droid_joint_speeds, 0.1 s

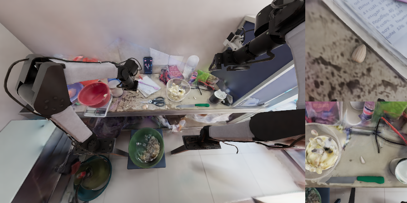R joints -14 76 100 -83 -6 -11, 279 -354 313, 51 0 -86, -1 -100 -1, 92. L joints -32 102 74 -39 -6 -20, 361 113 85, 38 -9 -92, -19 -98 2, 41. Camera -85 -1 555, 58 -4 -82, -4 -100 2

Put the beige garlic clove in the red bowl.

[0.00, 0.00, 0.00, 0.00, 0.00, 0.00, 0.00, -0.02, 0.07, 0.01, 0.08, -0.02, -0.03, 0.54]
